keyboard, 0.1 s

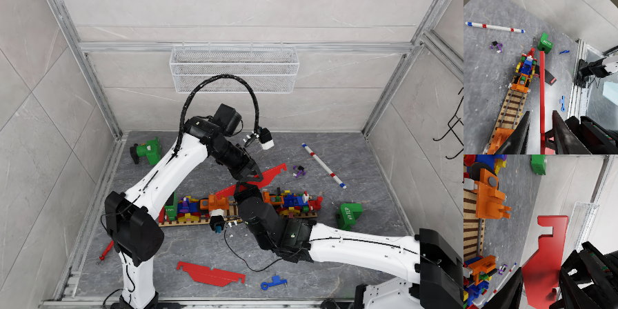R 35 642 397, -30 34 89, -28 -92 27, 48. L 76 613 435, 70 72 -4, 30 -34 -89, 31. Camera 888, 1 77 64, 100 -1 0

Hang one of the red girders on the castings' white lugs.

R> x12 L> x31
